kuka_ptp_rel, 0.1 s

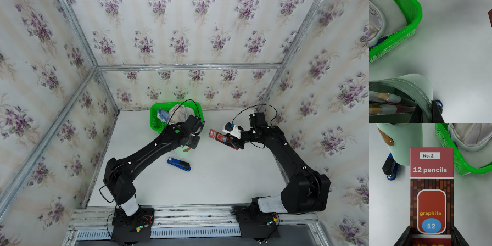R joints 3 82 70 -51 -40 -60, 320 -178 213, 31 66 -68, 94 -33 11, 41. L joints -46 97 93 -53 -9 -13, 317 10 223, 49 -27 -83, -51 -86 -2, 10. Camera -122 61 888, 64 -2 -77, -2 -100 1

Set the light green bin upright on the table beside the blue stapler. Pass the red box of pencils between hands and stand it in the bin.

R: PTP_REL {A1 0.39, A2 -0.25, A3 -0.49, A4 2.04, A5 -0.08, A6 1.88}
R: GRIP(34.5)
L: PTP_REL {A1 -1.05, A2 1.10, A3 -0.49, A4 1.51, A5 0.40, A6 0.18}
L: GRIP(5.3)
